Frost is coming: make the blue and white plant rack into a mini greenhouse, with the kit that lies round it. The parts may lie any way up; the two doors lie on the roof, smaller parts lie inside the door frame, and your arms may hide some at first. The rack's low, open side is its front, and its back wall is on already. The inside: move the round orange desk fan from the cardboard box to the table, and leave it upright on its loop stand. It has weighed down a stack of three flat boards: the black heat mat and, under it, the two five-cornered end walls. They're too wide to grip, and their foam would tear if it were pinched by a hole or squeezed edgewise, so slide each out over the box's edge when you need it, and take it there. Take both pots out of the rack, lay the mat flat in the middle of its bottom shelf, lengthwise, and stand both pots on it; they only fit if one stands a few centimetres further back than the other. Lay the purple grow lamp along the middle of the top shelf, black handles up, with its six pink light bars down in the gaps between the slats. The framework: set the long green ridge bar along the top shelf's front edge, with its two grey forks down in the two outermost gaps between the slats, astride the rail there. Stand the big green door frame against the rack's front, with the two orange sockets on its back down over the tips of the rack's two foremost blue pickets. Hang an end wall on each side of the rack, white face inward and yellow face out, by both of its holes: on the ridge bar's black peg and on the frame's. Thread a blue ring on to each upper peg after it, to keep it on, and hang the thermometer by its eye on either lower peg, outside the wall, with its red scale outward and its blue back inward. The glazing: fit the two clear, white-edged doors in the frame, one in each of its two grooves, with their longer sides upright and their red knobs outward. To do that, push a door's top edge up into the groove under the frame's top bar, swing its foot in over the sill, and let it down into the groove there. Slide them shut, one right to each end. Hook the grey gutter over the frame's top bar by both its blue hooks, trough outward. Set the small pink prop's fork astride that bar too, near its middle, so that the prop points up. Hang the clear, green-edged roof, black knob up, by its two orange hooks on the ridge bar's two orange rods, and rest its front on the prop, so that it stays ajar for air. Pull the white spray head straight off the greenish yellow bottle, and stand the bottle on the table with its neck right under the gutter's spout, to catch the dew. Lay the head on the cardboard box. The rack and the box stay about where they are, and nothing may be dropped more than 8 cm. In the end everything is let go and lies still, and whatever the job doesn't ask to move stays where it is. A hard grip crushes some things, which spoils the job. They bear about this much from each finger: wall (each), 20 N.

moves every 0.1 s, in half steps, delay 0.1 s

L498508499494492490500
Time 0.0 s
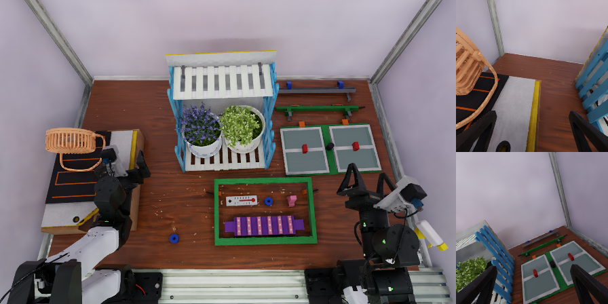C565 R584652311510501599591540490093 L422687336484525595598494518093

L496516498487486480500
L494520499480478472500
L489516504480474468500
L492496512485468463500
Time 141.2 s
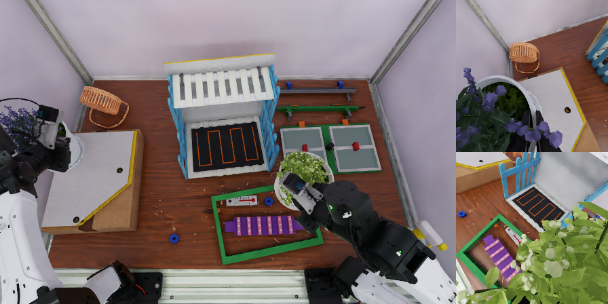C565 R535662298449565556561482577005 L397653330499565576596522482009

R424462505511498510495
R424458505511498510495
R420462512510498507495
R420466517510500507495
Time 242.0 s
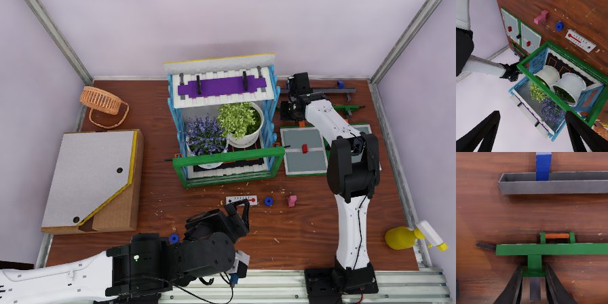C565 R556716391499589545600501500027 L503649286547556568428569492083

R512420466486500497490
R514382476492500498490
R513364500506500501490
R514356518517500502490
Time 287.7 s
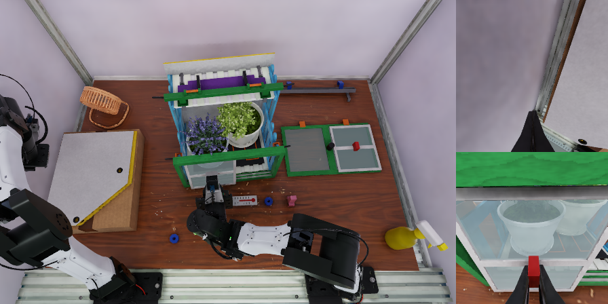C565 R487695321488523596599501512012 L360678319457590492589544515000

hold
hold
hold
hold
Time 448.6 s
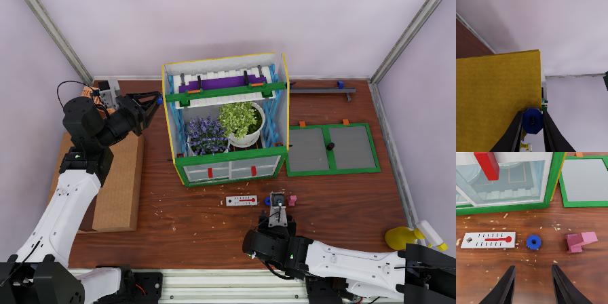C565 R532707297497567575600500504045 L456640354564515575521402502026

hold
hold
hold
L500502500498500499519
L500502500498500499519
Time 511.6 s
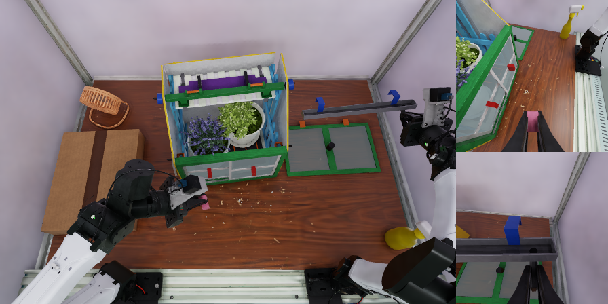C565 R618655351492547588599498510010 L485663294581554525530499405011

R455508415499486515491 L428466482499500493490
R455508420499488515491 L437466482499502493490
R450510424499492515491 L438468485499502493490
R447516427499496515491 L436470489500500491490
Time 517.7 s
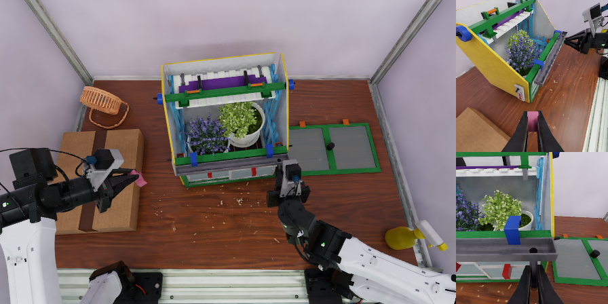C565 R535672320488525596599501512010 L447648305573547549555501417011

R490504511497496501491
R490504506
R496508504
R498508504499500502491
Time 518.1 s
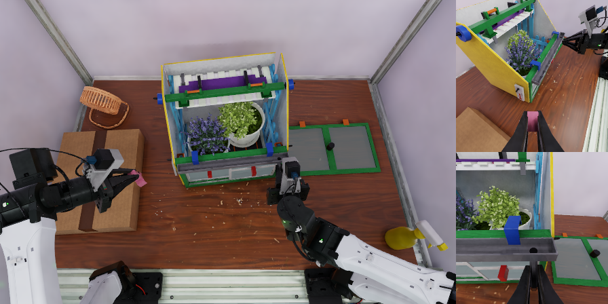C565 R535674321488526596599500512010 L447648305573547549555501417011

R499506502
R499504502
hold
hold
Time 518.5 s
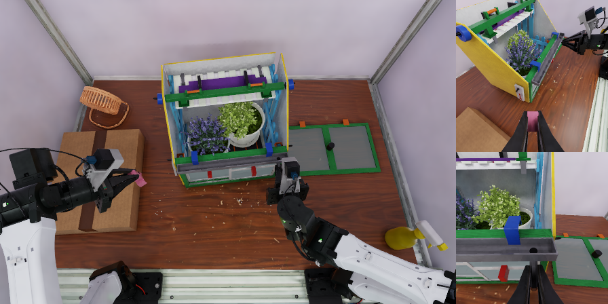C565 R534674322488526596599501513009 L447648305573547549555501417011

hold
R497506501501500503491
R494508499503498504491
R495514497
R496514496500500500491
R496512496
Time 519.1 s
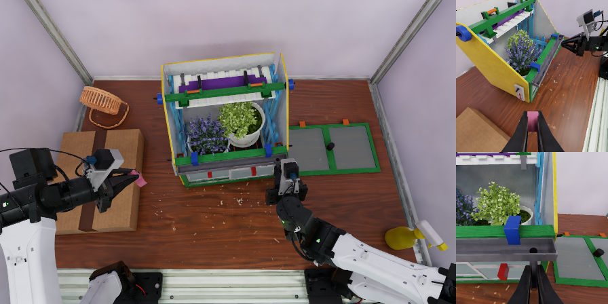C565 R534676322488526596599501513009 L447648305573547549555501417011

R497508496
R499506497
hold
hold
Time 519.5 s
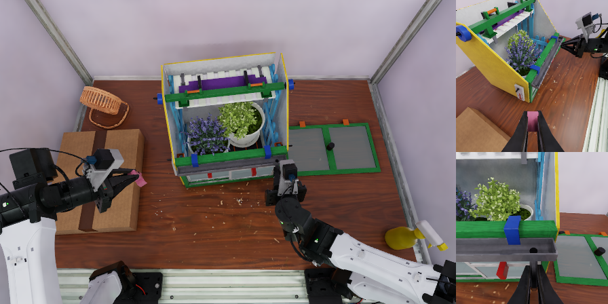C565 R534678322488526596599501513009 L447648305573547549555501417011

hold
R501506498
R501512498
R500510500
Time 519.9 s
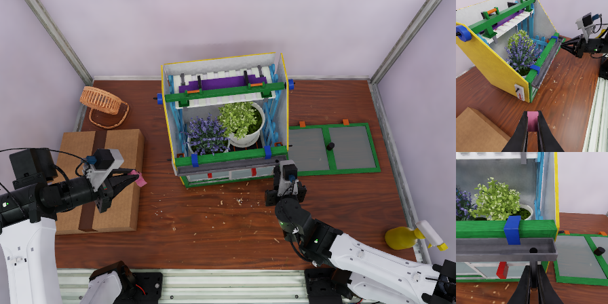C565 R534678321488526596599501512009 L447648305573547549555501417011

R500506500
R500504500
R500504500
R500504500
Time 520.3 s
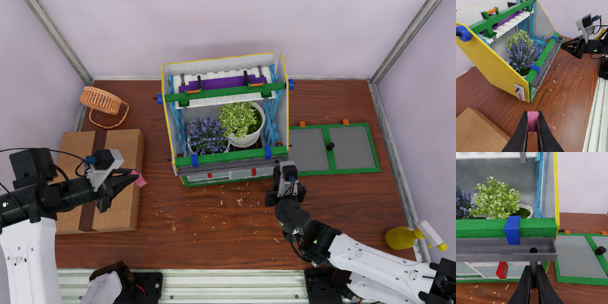C565 R534679321488525596599501512009 L447648305573547549555501417011

R500504500
R500504500
R500504500
R500504500
hold
R501504498
R501504498
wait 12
R500502500498498499540
R500504500498498499540
R498500499499498497530
R493488501
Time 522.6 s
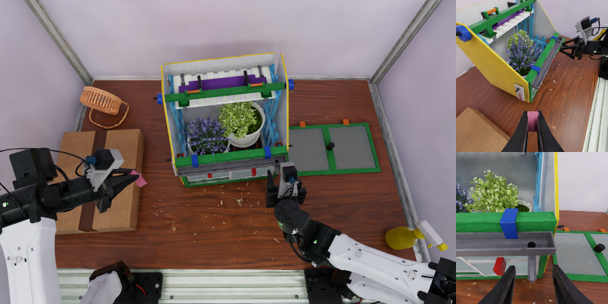C565 R535681321489528595599500512047 L447648305573547549555501417011

R492484503
R492484503
R492484503
R492484503
R494484504
R494484504504498504500
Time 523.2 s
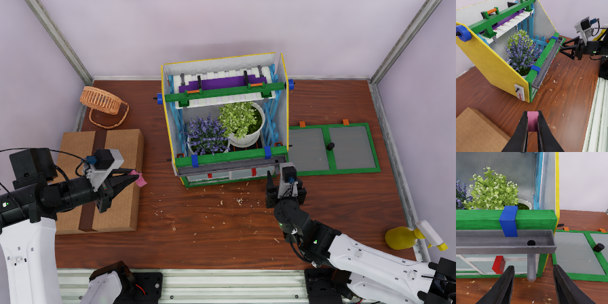C565 R535681321489528595599499512049 L447648305573547549555501417011

R494486504
R495490502
R496494503
hold
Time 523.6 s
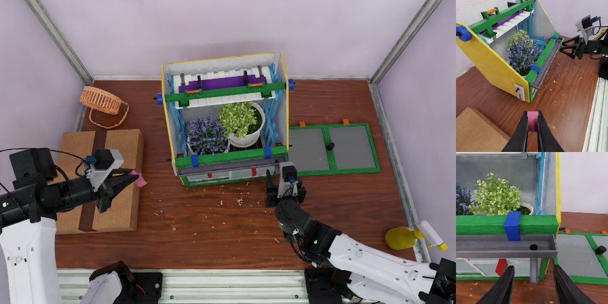C565 R534680321487526596599500513049 L447648305573547549555501417011

hold
hold
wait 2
R517510475495506493500 L516504512491506505490
R532518449491510487500 L533508528483510512490
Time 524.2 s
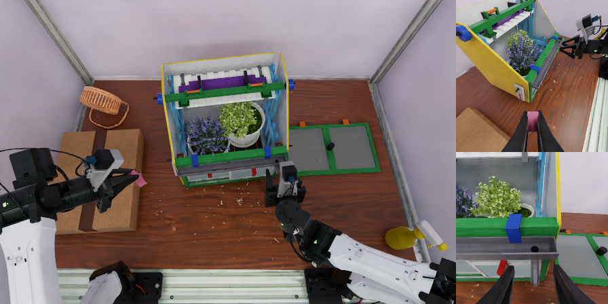C565 R534679321487526596599501513049 L448648305573548549555501417012

R543520441489514481500 L539506535482510514490
R543526441484504479500 L546492543494512513490
R536534444479494474500 L553484546503514508490
R527530453480488477500 L552476539511516505490
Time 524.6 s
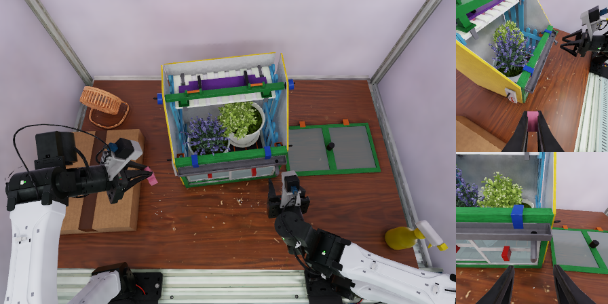C565 R535679313486530595599498515049 L455651308576555535546493412011

R534528468477486480500 L558472544513516502490
R543530481471486481500 L563472544512514499490
R544528488470486483500 L567472544511514496490
R551526505472492484500 L571470546511512496490
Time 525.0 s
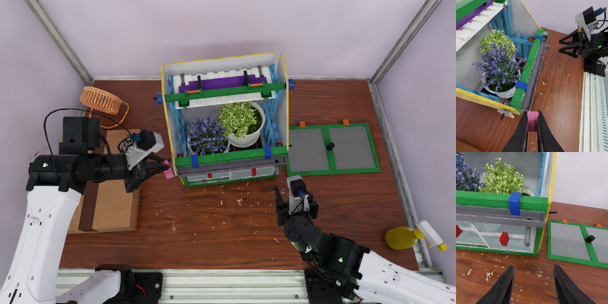C565 R539679309482537591598495521049 L464650311578556527537494407011

R551528519474498485500 L572470549510510498490
R548526524476500486500 L568470547510508498490
R547522532477504488500 L572472549510506498490
R547522541474506489500 L574476550512504499490
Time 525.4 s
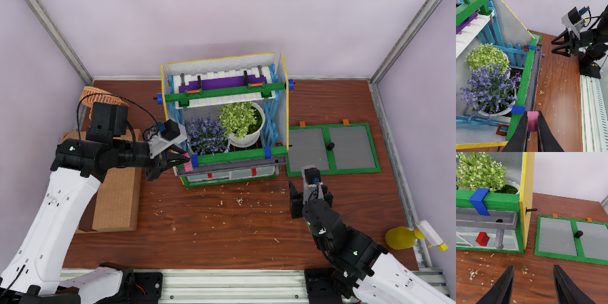C565 R550679314487546588598494517049 L478649316581555519527493404011

R544522542476508490500 L572476549513502500490
R543528544474508489500 L574478550515504501490
R546530543471506490500 L576478553518504500490
R542526541473506491500 L572478549521504499490
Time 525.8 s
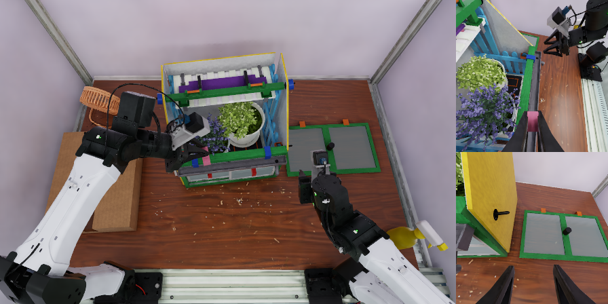C565 R558682321496555583599491510049 L488649320582556515522494403011

R546528543472506493500 L570486543521506499490
R546534543470506494500 L567490540521508497490
R531530527476502495500 L549484536520506496490
R530530521477500497500 L537492525516504495490
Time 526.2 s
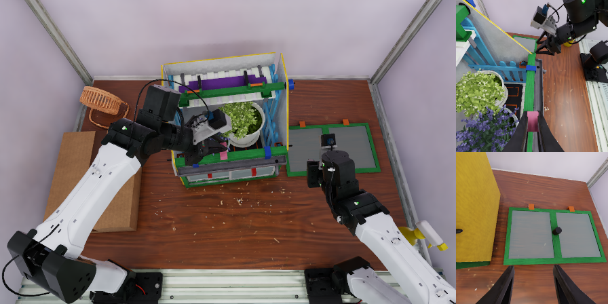C565 R567685332505566575599489503049 L500651324582556512516498401011

R527530518476498499500 L524496514513504495490
R532534525473498500500 L521502508512504495490
R533538528471498499500 L518516504505502498490
R527542522471494504500 L513516504
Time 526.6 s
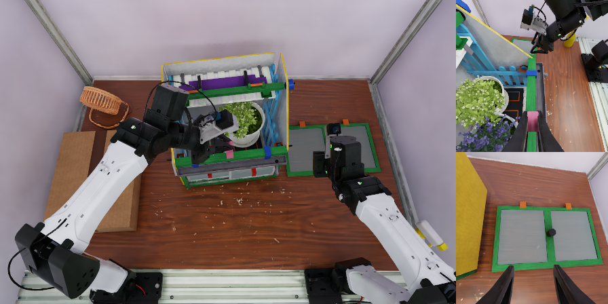C565 R572687337507572569599489502049 L503651325582555512514500401011

R525544521471492506500 L511506505
R530546521470492507500 L509498509505500498490
R531548522469492509500 L509496509505500498490
R531546520473494509500 L509494509505500498490
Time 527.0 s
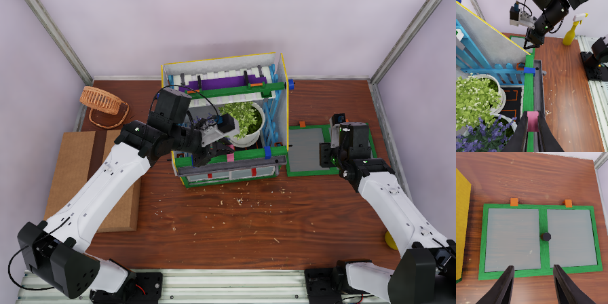C565 R579691344505580560599491503049 L503654324582556510513499401011

R527544513478494509500 L509494509505500498490
R520538505480496508500 L509494509505500498490
R515534501482496509500 L509494509505500498490
R511528501485496508500 L506492510505500498490
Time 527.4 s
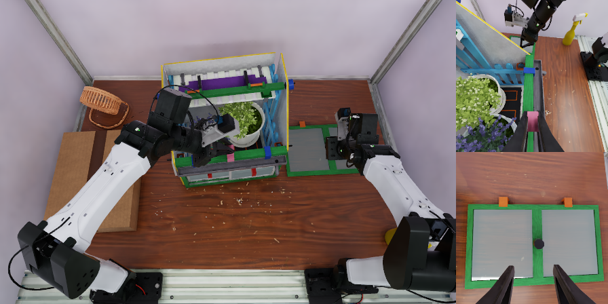C565 R585696349503584554600494504049 L503655324582556510513499401011

R508528497485498508500 L505492509505500498490
R507528495486498506500 L503490508505498498490
R508528493486498506500 L502490505
R508528493486498506500 L503490504
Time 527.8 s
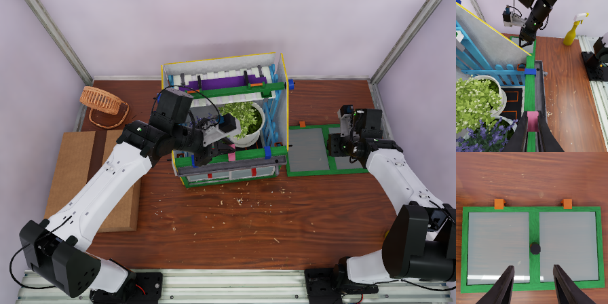C565 R587697352500585553600497505049 L504655325582556511513500401011

R510528494486500506500 L502492501
R503526490487500505500 L500494500
R500524487488498505500 L498494499
R497522483489498504500
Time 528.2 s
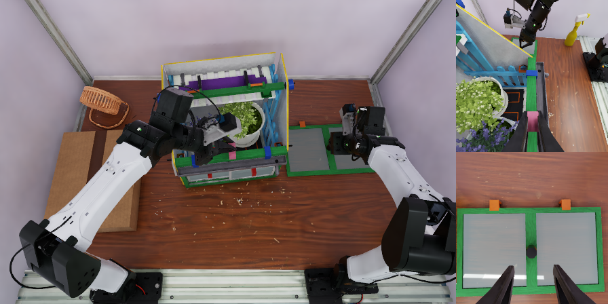C565 R589698353500586551600498505049 L504654325582555512513501401011

R497520483489498504500
R497520483489500504500
R497520483489500504500
R498518486489500504500
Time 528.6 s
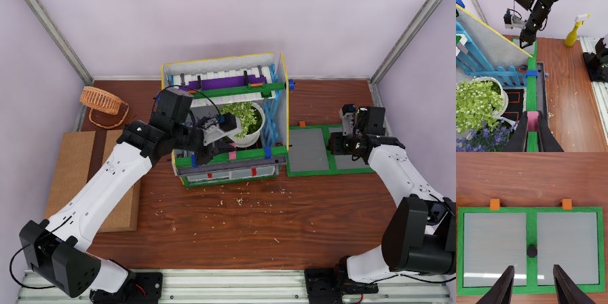C565 R588698353499586551600498505049 L504654325582555512513501401011

R499516488492500503500
R499508493
hold
hold
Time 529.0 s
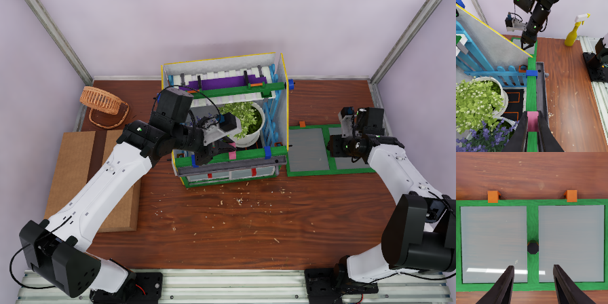C565 R588701351498588547600500505049 L504654325582555512513501401011

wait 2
L496500503
L494502508499498502490
L492504512
L494512508
